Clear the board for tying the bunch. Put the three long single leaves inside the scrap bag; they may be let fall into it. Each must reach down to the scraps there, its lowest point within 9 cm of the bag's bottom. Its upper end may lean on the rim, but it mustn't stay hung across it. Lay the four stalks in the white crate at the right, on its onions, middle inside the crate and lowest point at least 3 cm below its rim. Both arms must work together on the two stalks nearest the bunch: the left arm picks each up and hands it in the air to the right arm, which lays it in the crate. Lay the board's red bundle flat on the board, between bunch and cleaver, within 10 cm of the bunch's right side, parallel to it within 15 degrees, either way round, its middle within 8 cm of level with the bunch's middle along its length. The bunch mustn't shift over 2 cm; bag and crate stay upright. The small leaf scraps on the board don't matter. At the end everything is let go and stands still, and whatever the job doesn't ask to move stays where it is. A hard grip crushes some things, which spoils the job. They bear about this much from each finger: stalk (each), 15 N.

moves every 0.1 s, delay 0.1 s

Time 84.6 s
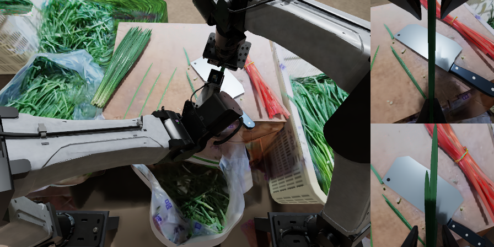C566 R530612345512594532593500464027 L520620316527563573593502464007

R500499499500500500489
hold
hold
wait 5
L500500500500500500522
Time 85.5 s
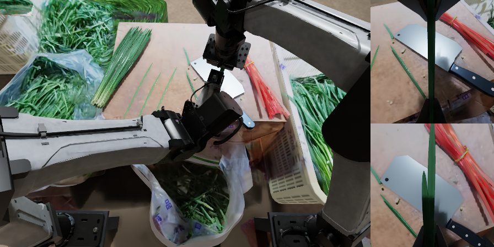C566 R531612345513594531593499464013 L520620316527563573593502464007

L501500500500500500522
L501500500500500500512
hold
hold
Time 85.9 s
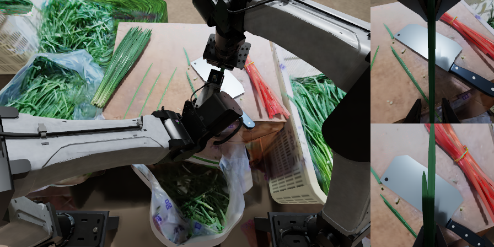C566 R531612344513594531593499464013 L520620316527563573593502464028

hold
L498493495
L496486489
L493477482
L491470478
R508499499499499501500 L486478486
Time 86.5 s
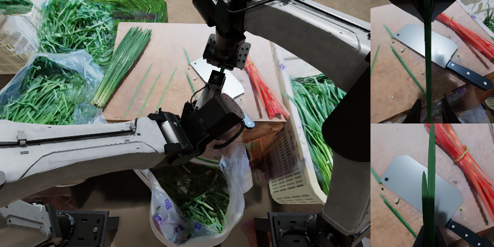C566 R531612344513594531593499464013 L520616312529563572592501462028

R516498497498498501500 L482489496500497501500
R529498494496496500500 L475499504499496503500
R538495492496495501500 L471501508499496503500
R541492493496493502500 L469498510500497502500
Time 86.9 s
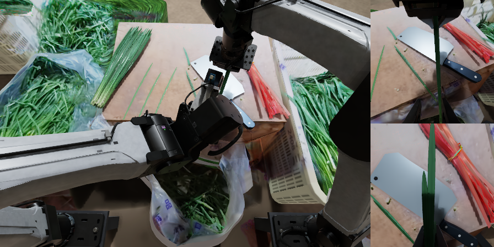C566 R537614343513595527594497465013 L516611309530564571592500461028

R540492493497492502500 L471494510
R538495494497490502500 L474495509500499500500
R538499493496490501500 L476497510
R538501494495490501500 L477500510
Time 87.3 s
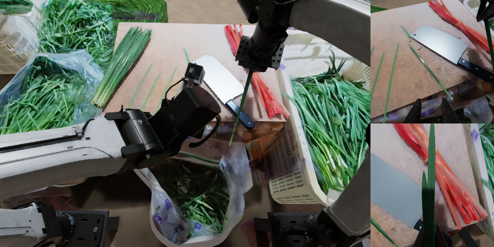C566 R552612341511597522595496469013 L507610312527564572594501465028

R538501496495490502500 L478501511
R539503496495489502500 L479500512500501500500
R539503495495489502500 L481499513
R538504494495489501500 L481499513
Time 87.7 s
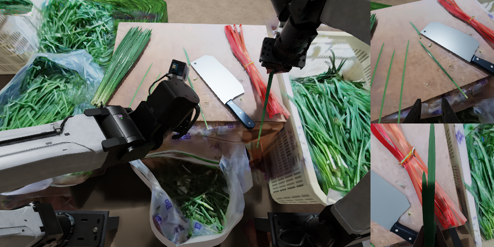C566 R566613340509598517596496474013 L498612314525566571594502466028

R537504495495489501500 L481501512
R537506494494489501500 L482501513
R538507494494489502500 L483500513
R539509494493489502500 L483500514502502498500
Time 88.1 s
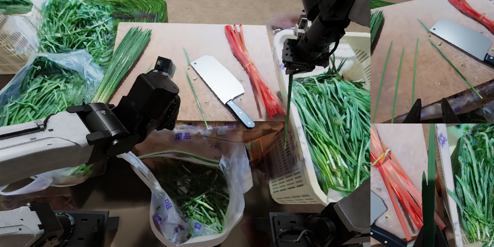C566 R580614340507599514598496480013 L491614317524567570594502466028

R539511495492489502500 L483500514501502498500
R537514496492488502500 L483500514502501498500
R537515498491488502500 L483501514502502498500
R537516498491489502500 L483501513502502498500
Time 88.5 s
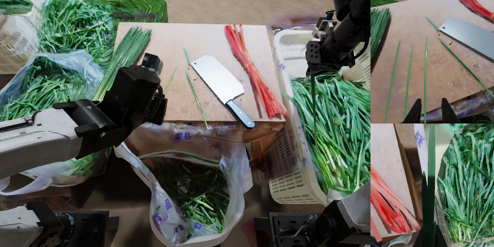C566 R595615339506599509599495486013 L484616321523568570594502467028

R537515498491489502500 L483501514502502498500
R537517497492490502500 L484500514502502498500
R536519496493491502500 L484500514503502498500
R535523496495493502500 L483501515503502498500
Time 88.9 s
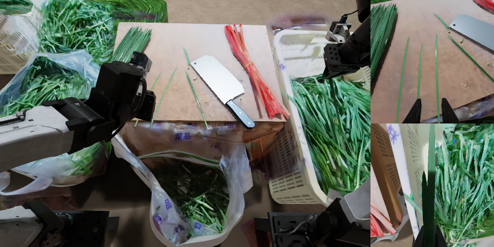C566 R609618340506600504600494493012 L476618324523569569595502468028

R534526497496495502500 L483501515503502498500
R531531499497495502500 L483501515503502498500
R530535502499496502500 L484503515502503498500
R524541504500496502500 L485506514502503499500
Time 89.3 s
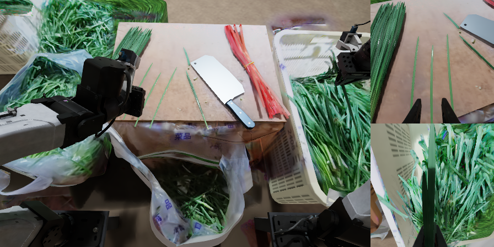C566 R621625338505600500600495495012 L469620328522569569595501468028

R519545504500497502500 L485509514501503499500
R511552502499497502500 L486514514499503500500
R505557501498497503500 L486517513497503501500
R502555500497497504500 L491519512497503501500
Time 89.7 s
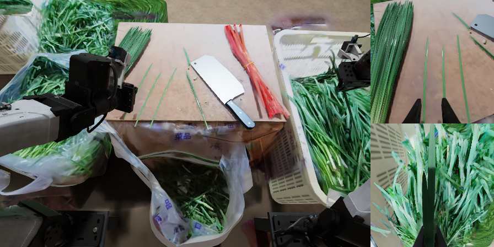C566 R628635338506600501600494496012 L463622331522569569595501469028

R501549500496498504500 L496516512497503501500
R500542499495499504500 L500512512498502500500
R499530499496499504500 L502505512
R499524500497499503500 L502502513
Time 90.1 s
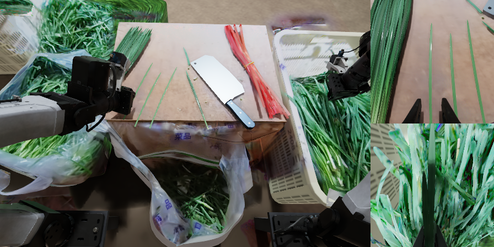C566 R629648338504600496600496498012 L461629332521574564595501467028

R500519502498499503500 L502502513501501499500
R500520501498499503500 L502503513
R499521499498499503500 L502502513
R498521497497499504500 L502502512501501500500
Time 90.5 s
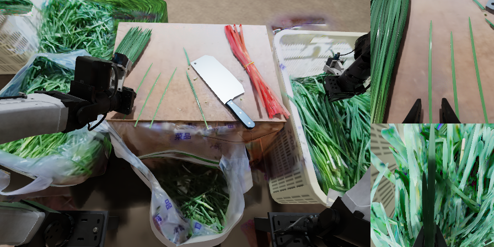C566 R629652339503600495600497498012 L461631332521575562594500467028

R498520497497499504500 L502501512
R498520498497499504500 L502501512
R498520497497500504500 L502502511501500500500
R497517497497500503500 L502501511
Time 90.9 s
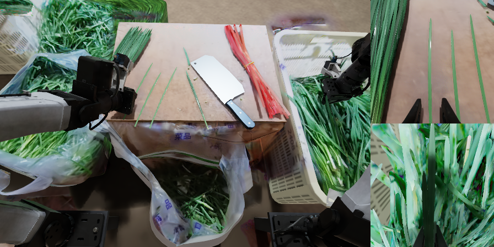C566 R630655339502600494600498498012 L461632333521576561594501467028

R497514497498499503500 L502500511
R497511497498499503500 L501499510
R497510498498499503500 L501499509
R497510498498500503500 L502499509
R497511497498500503500 L502499509
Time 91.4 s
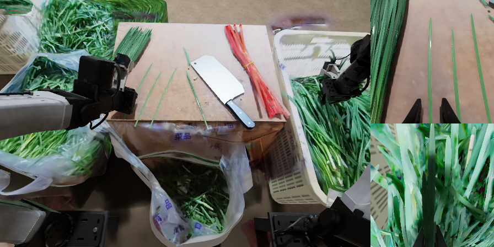C566 R630656339502600493600498498012 L461633333521576561594501467028

R496510495498500503500 L501498508
R497506495 L500497506
R498503497 L500497504
R498502497 L500499502
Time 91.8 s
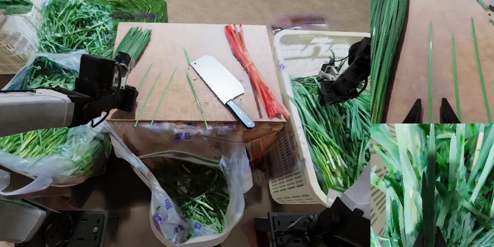C566 R629658339500600492600500498012 L461632335521576562594501467028

R498502497
R499502497
R499502497
R499501498
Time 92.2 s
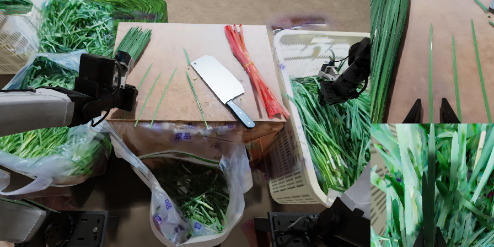C566 R629659338500600492600500498012 L461632336521575562594501467028

hold
hold
hold
hold
R500499501500500500514 L499506500498500500500
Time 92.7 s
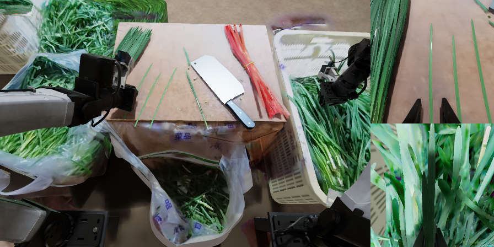C566 R629659338499600492600501498012 L461632336521575562594501467028

R500499501500500500514 L498512500497500501500
R500499501500500500508 L498514500496500501500
L499514499496500501500
L500506500
